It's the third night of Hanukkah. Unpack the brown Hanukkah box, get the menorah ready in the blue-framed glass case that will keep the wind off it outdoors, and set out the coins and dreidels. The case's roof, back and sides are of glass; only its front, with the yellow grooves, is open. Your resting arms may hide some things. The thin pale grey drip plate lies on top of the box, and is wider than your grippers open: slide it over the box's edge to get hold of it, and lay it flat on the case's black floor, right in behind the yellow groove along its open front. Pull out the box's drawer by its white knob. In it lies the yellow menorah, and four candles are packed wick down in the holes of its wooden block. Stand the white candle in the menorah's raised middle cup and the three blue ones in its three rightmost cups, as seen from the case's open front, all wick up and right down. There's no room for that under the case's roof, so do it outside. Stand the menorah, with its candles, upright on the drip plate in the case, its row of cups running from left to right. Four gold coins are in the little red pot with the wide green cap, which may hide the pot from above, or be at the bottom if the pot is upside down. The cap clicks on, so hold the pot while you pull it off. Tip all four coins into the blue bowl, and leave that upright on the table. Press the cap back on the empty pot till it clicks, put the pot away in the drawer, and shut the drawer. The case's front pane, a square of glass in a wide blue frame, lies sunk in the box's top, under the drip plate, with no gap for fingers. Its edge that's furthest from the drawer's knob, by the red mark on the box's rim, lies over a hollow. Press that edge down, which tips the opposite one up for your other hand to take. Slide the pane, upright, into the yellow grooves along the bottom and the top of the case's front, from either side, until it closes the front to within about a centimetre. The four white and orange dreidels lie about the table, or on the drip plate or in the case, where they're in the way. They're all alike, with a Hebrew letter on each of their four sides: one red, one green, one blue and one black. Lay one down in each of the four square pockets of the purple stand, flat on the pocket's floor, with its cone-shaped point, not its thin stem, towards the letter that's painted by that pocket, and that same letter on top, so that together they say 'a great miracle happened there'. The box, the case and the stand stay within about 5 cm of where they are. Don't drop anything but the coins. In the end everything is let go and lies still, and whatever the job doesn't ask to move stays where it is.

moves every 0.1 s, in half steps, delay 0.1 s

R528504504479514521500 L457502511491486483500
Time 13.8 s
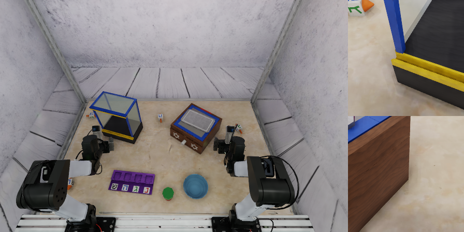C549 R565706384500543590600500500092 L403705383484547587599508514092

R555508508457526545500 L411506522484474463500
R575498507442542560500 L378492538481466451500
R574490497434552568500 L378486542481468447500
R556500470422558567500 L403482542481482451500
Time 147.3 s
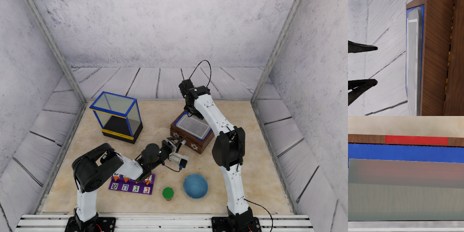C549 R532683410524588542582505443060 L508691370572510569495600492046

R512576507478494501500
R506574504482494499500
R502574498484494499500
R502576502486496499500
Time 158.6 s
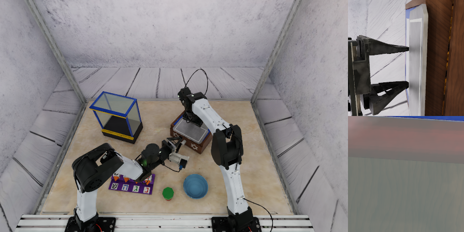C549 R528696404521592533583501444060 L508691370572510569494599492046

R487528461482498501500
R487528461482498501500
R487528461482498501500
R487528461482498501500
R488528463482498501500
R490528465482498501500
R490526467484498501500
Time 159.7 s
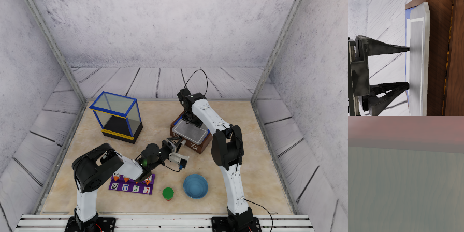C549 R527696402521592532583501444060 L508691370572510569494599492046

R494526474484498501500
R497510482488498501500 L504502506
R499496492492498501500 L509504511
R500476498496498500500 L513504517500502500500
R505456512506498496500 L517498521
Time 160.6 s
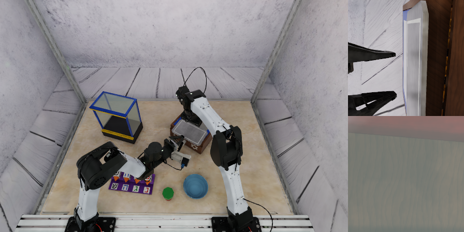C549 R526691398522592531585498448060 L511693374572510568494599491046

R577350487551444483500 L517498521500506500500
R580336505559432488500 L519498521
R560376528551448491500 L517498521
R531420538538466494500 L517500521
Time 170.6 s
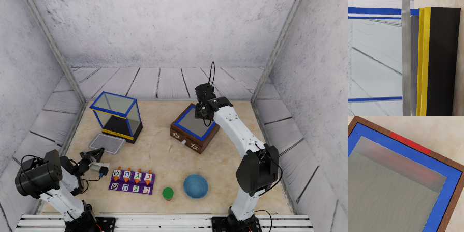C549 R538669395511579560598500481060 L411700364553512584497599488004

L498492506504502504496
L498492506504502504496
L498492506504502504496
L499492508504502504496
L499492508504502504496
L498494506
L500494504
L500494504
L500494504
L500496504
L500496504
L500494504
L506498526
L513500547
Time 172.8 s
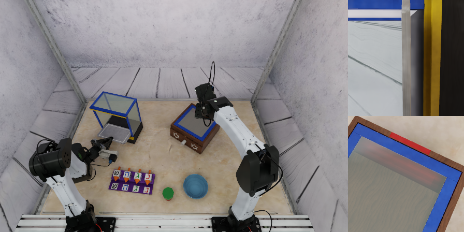C549 R538668395511579560598500481060 L418703384555512583495599489004

L510502555
L509508553
L509512544
L509514540
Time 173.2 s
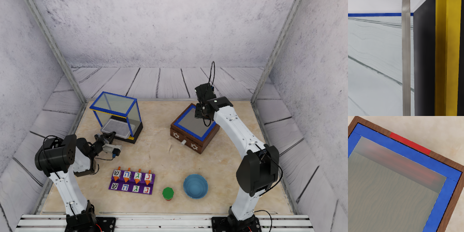C549 R538668395511579560598500481060 L420702391555510583495599491004

L506512534
L506512532
L508510530
L508510530
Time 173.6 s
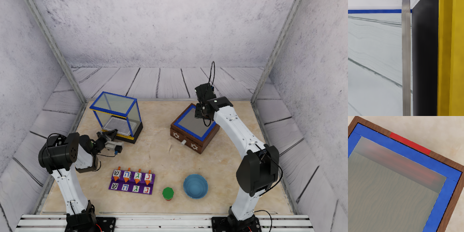C549 R538668395511579560598500481060 L421703395554510583495599491004

L505510522
L503508516
L503506510
L503506510
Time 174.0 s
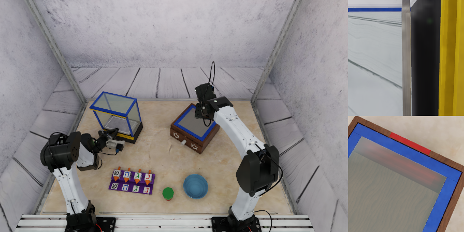C549 R538668395511579560598500481060 L422704397554511584495599490004

L503504510
L503504510
L503504508
L503504508
L503504508
L503504508
L503504508
L503504508
L502502506
hold
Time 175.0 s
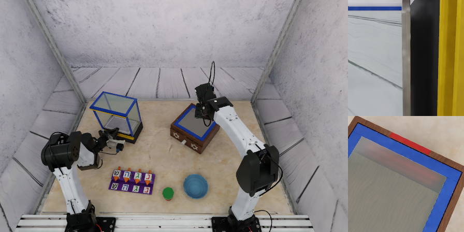C549 R538668395511579560598500481060 L422704398554511584495599490004

hold
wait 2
L502500502494500506514
L502498504487500513513
L502498504481500519510
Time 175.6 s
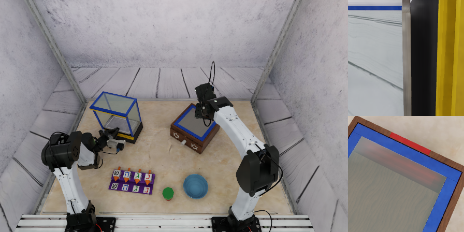C549 R538668395511579560598500481060 L422704399554513583494599489016

L502504500473500522500
L499506492475502520500
L497510482479502517500
L494514472483502513500
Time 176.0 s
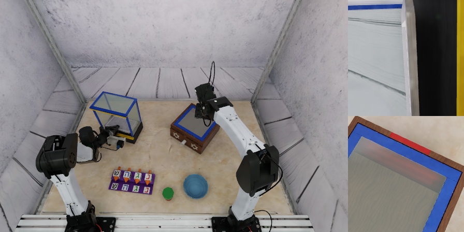C549 R538668395511579560598500481060 L422703400552525582486597479016

L492512466489502511500
L490506465493500509500
L489504461494500506500
L487502461496500506500
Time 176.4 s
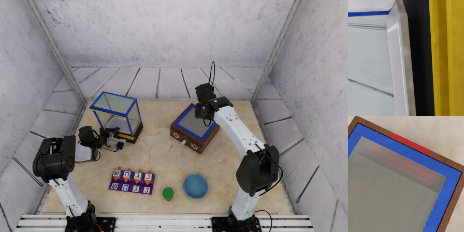C549 R538668395511579560598500481060 L423705396552531580483595474016

L485502461496500506500
L488502469
L492502476
L495500482
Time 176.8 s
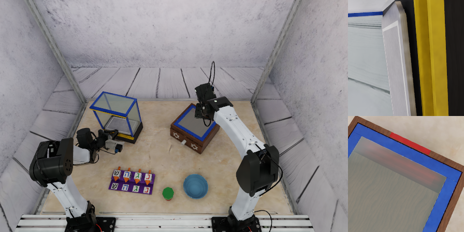C549 R538668395511579560598500481060 L421705393551533580482594473016

L495500482
L495500482
L497500484
L497500484
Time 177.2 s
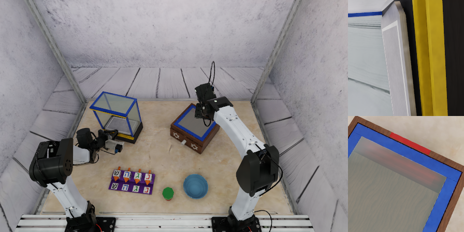C549 R538668395511579560598500481060 L421705393550533580481594473016

L497500486
L499502488
L499502488
L501502488
L501502488
L501502488
L501502488
L501500488
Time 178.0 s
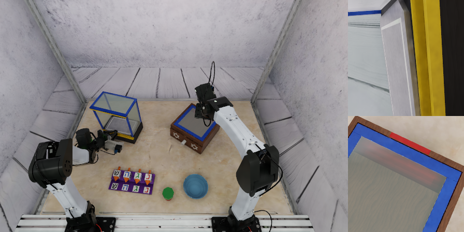C549 R538668395511579560598500481060 L420705392550534580481594473016

L501500490
L499498492
L499498492
L501500492
L502500494
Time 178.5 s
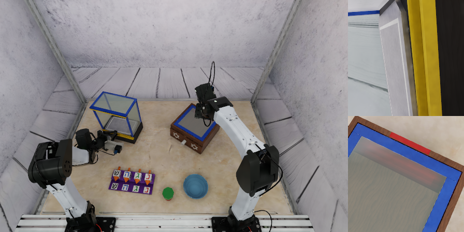C549 R538668395511579560598500481060 L420705392550534580481594472016

L504500494
L504498494
L504498494
L504498494
L502500494
L500506494496502500484
L498514496494500502484
L498514500494500502495
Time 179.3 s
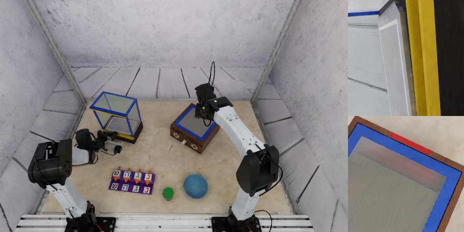C549 R538668395511579560598500481060 L420706392550535579480594471000

L498510506
L501506512
L501504518
L501504520
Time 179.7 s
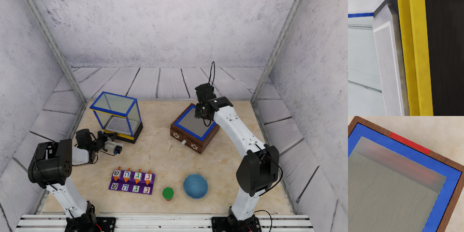C549 R538668395511579560598500481060 L420706392550535579480593471000

L499508520
L501514514
L503518510
L503518508
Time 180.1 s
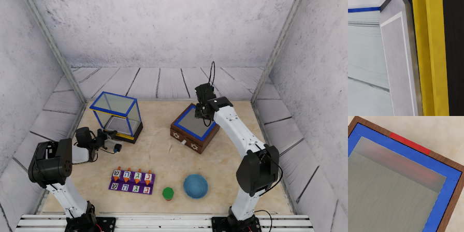C549 R538668395511579560598500481060 L420705394550535580480594472000

L503518508
L503516508
L503516508
L503514508
L503516508
L503516508
L503514508
L503514508
L503514508
L503514508
L503514508
L502512506
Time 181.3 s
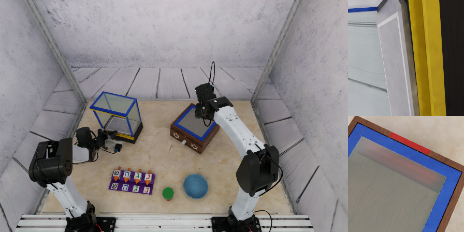C549 R538668395511579560598500481060 L420706394550536579479593471000

L500508502
L500510498
L500508498
L500508498
L500510498
L500508498
L500508498
L500508498
L500508498
L500508498
L491502489
L485496479498500500500
L476492471
L474490464
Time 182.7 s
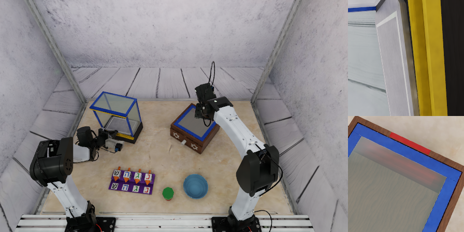C549 R538668395511579560598500481060 L420706395549536579479593471000

L464494464
L464500470
L467500478502506500500
L473498482504508500500
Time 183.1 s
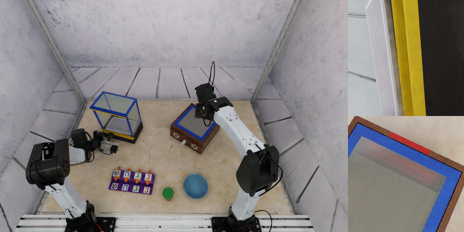C549 R538668395511579560598500481060 L413707391547538580480592467000

L488498493504508500500
L498498504504508500500
L507496516504508500500
L509492521506508500500
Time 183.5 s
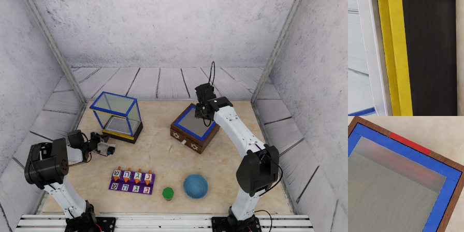C549 R538668395511579560598500481060 L410709391547539579480592466000

L507488516506506500500
L509488507506506500500
L508488503506506500500
L508488503506506500500
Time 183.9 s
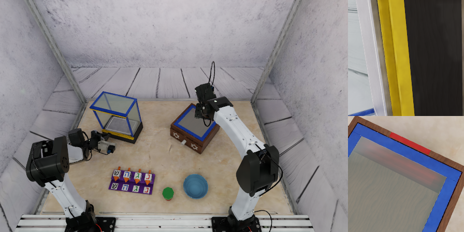C549 R538668395511579560598500481060 L410709393548539579480592467000

L508488503506506500500
L508488503506506500500
L508488503506506500500
L508488503506506500500
L508488501506506500500
L508488503506506500500
L508488503506506500500
L508488503506506500500
L508488503506506500500
L508488503506506500500
L508488503506506500500
L508488503506506500500
L508488503506506500500
L508488503506506500500
L508488503506506500500
L508488503506506500500
L508488501506506500500
L508488503506506500500
L508488503506506500500
L508488501506506500500
L508488503506506500500
L508488503506506500500
L508488501506506500500
L508488501506506500500
L508482505506506500500
L510478507508506499500
L511476511510506499500
L513472515510508501500
L513472519510508501500
L516470523512508501500
L516472523512508501500
L516472523514510501500
L518472523514510501500
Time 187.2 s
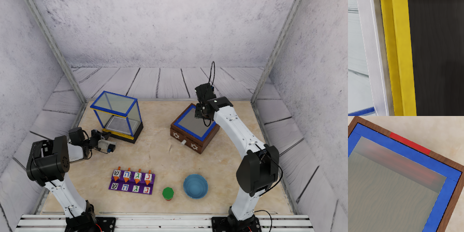C549 R538668395511579560598500481060 L410709395548539578480592467000

L518472525514510501500
L517472521512508501500
L517474517512508501500
L517474513512508501500
